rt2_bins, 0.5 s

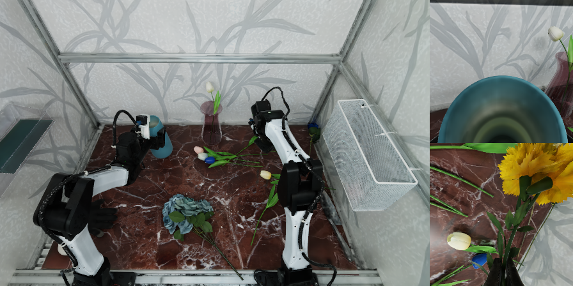R 477 -302 152, 28 -37 -89, 46 -76 46, 3. L 523 185 212, 97 -23 -10, -23 -97 -1, 80. Camera -115 -63 885, 64 0 -77, 0 -100 0

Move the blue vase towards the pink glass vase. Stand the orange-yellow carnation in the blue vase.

0 128 128 128 128 128 128 255 128 127 116 128 128 127 150
